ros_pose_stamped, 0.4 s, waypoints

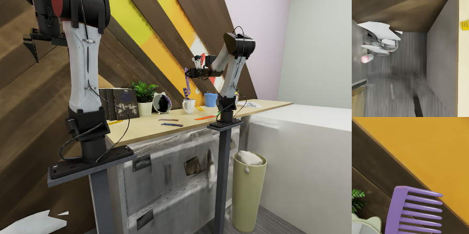R 379 -386 286, 99 15 -1, 15 -99 -1, 40. L 274 356 308, 44 -1 -90, 0 -100 1, 91. Camera -448 375 230, 77 -60 -22, -62 -79 -1
right_pose: {position: {x: 0.3791, y: -0.3857, z: 0.2856}, orientation: {x: -0.708, y: -0.051, z: -0.703, w: 0.056}}
right_gripper: {position: 0.0397}
left_pose: {position: {x: 0.2736, y: 0.3565, z: 0.3082}, orientation: {x: 0.974, y: 0.000, z: 0.228, w: 0.003}}
left_gripper: {position: 0.0908}

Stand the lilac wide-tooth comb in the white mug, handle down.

right_pose: {position: {x: 0.3744, y: -0.3865, z: 0.2203}, orientation: {x: -0.709, y: -0.051, z: -0.701, w: 0.055}}
right_gripper: {position: 0.0000}
left_gripper: {position: 0.0918}
